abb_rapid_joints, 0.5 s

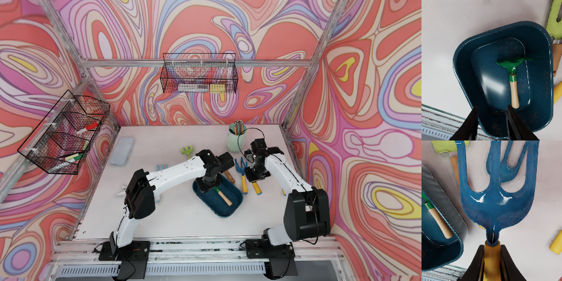R joints 8 85 64 -61 -3 -9, 277 -257 119, 12 7 -99, 28 -96 -4, 20. L joints -59 123 112 -77 -7 -86, 235 -49 122, 11 3 -99, 45 -89 2, 37. Camera -126 -54 899, 64 -1 -77, -1 -100 0
T_ROB_R: MoveAbsJ [8.0,85.3,63.5,-60.7,-3.2,-8.6], vmax, fine, tool0;
T_ROB_R: g_MoveTo 20.2;
T_ROB_L: MoveAbsJ [-58.7,122.9,112.4,-77.1,-6.6,-86.1], vmax, fine, tool0;
T_ROB_L: g_MoveTo 37.2;

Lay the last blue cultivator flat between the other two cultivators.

T_ROB_R: MoveAbsJ [-5.7,92.5,63.1,-53.9,-7.3,-10.9], vmax, fine, tool0;
T_ROB_R: g_MoveTo 8.2;
T_ROB_L: MoveAbsJ [-64.7,135.4,130.7,-82.1,-9.4,-101.6], vmax, fine, tool0;
